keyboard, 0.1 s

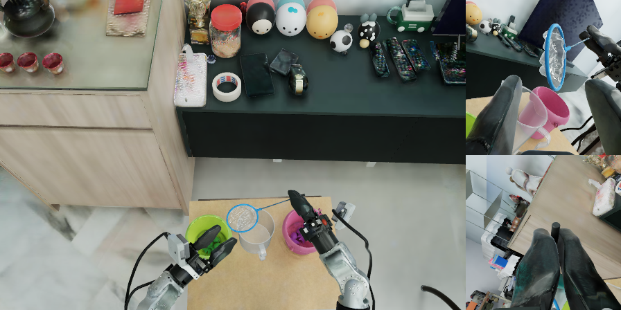R 119 851 341, -50 -12 86, 38 86 34, 4. L -48 911 274, 71 -8 70, 57 -51 -64, 50. Camera 1295, -2 89 46, 100 2 0

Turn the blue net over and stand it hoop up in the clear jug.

R> d1 f1 s1 j1 x4 L> l1
